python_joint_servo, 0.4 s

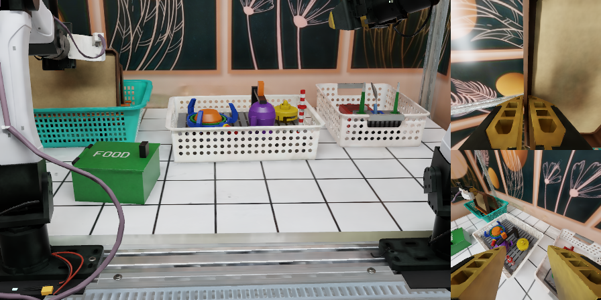R joints -5 84 72 -17 -43 -19, 426 -234 289, 70 61 -36, 65 -76 -3, 59. L joints 9 104 67 24 6 92, 546 371 214, 97 4 -24, -24 1 -97, 3. Camera -572 51 403, 93 -4 -37, -4 -100 0
right.servo_j([-0.085, 1.468, 1.250, -0.295, -0.752, -0.329])
right.gripper.move(0.059)
left.servo_j([0.155, 1.817, 1.164, 0.413, 0.109, 1.611])
left.gripper.move(0.003)

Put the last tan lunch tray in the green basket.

right.gripper.move(0.060)
left.servo_j([0.169, 1.812, 0.946, 0.776, 0.134, 1.587])
left.gripper.move(0.000)
